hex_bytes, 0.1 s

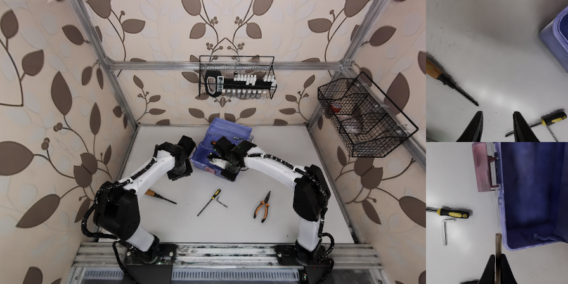R 69 754 437, -7 96 26, 49 -19 85, 5. L -156 747 425, -11 97 23, 93 2 36, 33. Camera 885, -1 77 64, 100 1 0

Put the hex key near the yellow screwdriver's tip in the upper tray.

8138827FE7D17F67EAFFF7E383D80C7E17FE866A23
